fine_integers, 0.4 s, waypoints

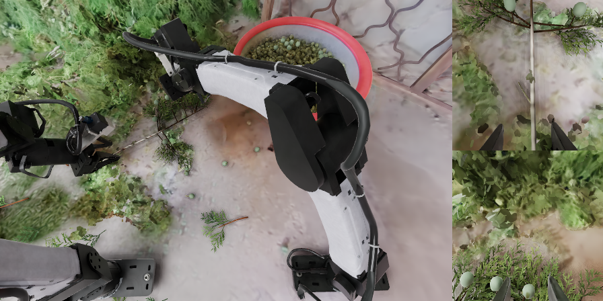R 477 126 79, 52 40 -75, 62 -79 0, 33. L 291 288 42, 35 -54 -77, -84 -54 0, 44. Camera 50 -6 567, 41 -1 -91, -2 -100 0
47725,12591,7890,-25980,-8991,-9745,3299,29136,28808,4235,23469,-12891,8552,4412

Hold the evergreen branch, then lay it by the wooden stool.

47035,12183,5495,-26333,-9013,-9287,3240,28645,28620,3241,23462,-12813,8356,4386
